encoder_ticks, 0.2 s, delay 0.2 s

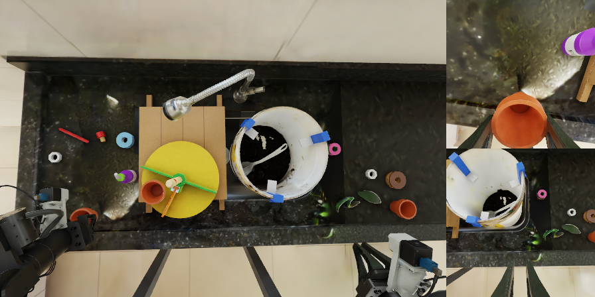R joints -25 68 62 -51 -14 -21, 287 -322 260, 57 -1 -82, -1 -100 1, 16. L joints 17 97 59 -40 2 6, 321 321 106, 21 3 -98, 18 -98 1, 59. Camera 459 -10 692, 8 -7 -99, -1 -100 6
1759,2823,2753,1463,1893,1806,16,2240,3153,2722,1595,2071,2120,59

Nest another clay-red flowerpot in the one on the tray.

1759,2823,2753,1463,1893,1806,17,2099,3117,2930,1391,2061,2100,18
